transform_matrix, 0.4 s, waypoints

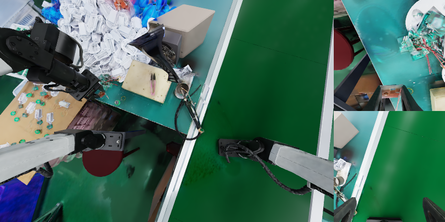R 276 -350 306, 44 3 -90, 0 -100 -3, 94. L 206 314 59, 2 4 -100, 81 -59 0, 27. Camera 74 4 442, 17 3 -99, 5 -100 -2
right matrix: 0.897 -0.003 0.442 0.276 -0.016 -1.000 0.026 -0.350 0.441 -0.030 -0.897 0.306; gripper: 0.094
left matrix: 0.588 0.809 0.022 0.206 0.808 -0.588 0.037 0.314 0.043 -0.004 -0.999 0.059; gripper: 0.027

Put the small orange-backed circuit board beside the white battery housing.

right matrix: 0.897 -0.003 0.442 0.276 -0.016 -1.000 0.026 -0.350 0.442 -0.030 -0.897 0.306
left matrix: 0.468 0.871 0.151 0.166 0.846 -0.490 0.208 0.463 0.256 0.031 -0.966 0.052; gripper: 0.000
